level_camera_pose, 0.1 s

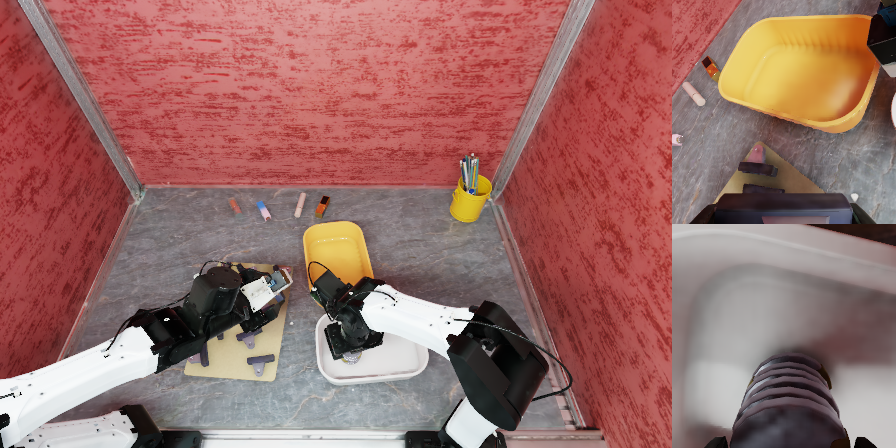R 38 827 326, -3 100 8, 95 0 32, 55. L -133 707 398, 49 55 67, 52 43 -73, 58. Camera 888, 0 77 63, 100 0 0
R510707332497600508595500532055 L467677350549555567552543427058

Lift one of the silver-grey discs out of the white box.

R509706332497600508595500532043 L467677350549555567552543427017
